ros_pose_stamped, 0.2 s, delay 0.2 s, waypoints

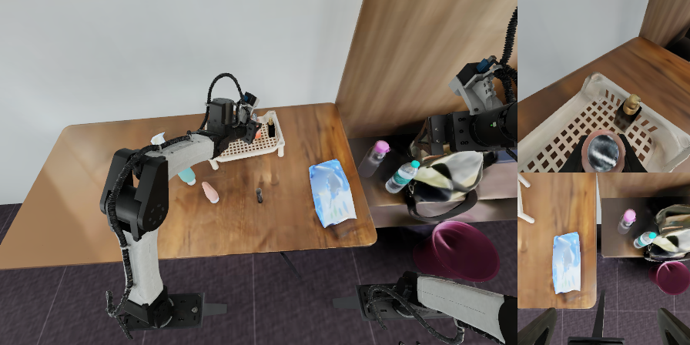R 272 -352 321, 48 1 -88, 0 -100 -1, 94. L 545 36 120, 66 -56 -50, -64 -77 0, 27. Camera 0 1 700, 51 5 -86, -4 -100 -8
right_pose: {position: {x: 0.2721, y: -0.3515, z: 0.3214}, orientation: {x: -0.969, y: 0.002, z: -0.247, w: 0.005}}
right_gripper: {position: 0.0940}
left_pose: {position: {x: 0.5452, y: 0.0360, z: 0.1203}, orientation: {x: 0.815, y: -0.296, z: 0.468, w: 0.172}}
left_gripper: {position: 0.0272}

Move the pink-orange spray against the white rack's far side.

right_pose: {position: {x: 0.2721, y: -0.3515, z: 0.3215}, orientation: {x: -0.969, y: 0.002, z: -0.247, w: 0.005}}
left_pose: {position: {x: 0.5472, y: 0.0359, z: 0.1203}, orientation: {x: 0.816, y: -0.292, z: 0.470, w: 0.169}}
left_gripper: {position: 0.0172}
